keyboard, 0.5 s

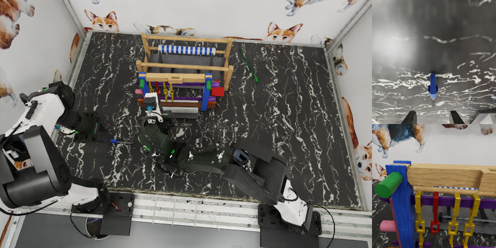R -88 631 363, -3 4 100, 100 -7 4, 0. L -287 732 274, 34 94 -1, 6 -1 100, 33. Camera 801, 1 92 40, 100 -1 0

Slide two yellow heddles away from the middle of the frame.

R> f9 w9 e1 j1 L> a1 w1
